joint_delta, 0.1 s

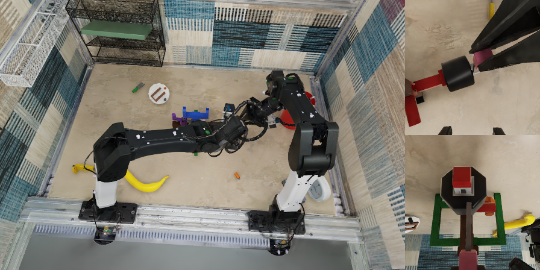R joints 6 104 86 -70 -40 94, 331 -160 157, -5 64 -76, -100 -5 2, 11. L joints -66 110 89 -30 -22 -46, 268 -124 157, 57 -37 -73, -27 -93 25, 30. Camera -184 -28 946, 49 1 -87, 6 -100 2

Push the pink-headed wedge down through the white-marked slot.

R498502486525500495489 L500500500500500500499
